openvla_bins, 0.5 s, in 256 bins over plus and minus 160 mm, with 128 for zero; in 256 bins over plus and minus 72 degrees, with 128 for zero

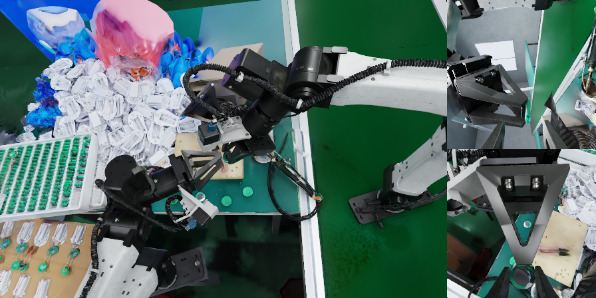R 14 11 572, -49 58 65, -41 -81 41, 27. L -15 25 576, 91 -39 14, 4 41 91, 40. Camera 755, -15 -45 -88

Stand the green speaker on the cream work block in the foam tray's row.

123 130 128 127 128 127 60 128 128 128 128 128 128 110
